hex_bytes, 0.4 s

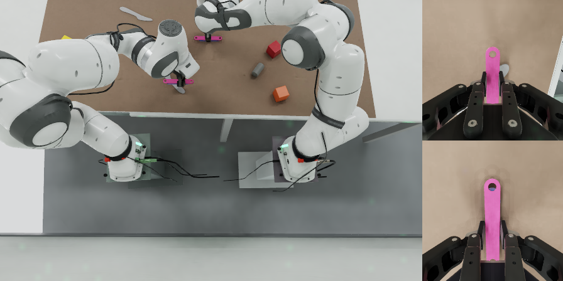R -4 1007 743, 1 100 0, -1 0 -100, 26. L -116 963 490, 0 100 0, -1 0 -100, 21. Camera 1028, 1 97 22, 100 -1 0

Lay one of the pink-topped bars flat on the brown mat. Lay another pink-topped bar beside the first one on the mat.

9098F16778017A367FB597F78047F68088057FAFFF
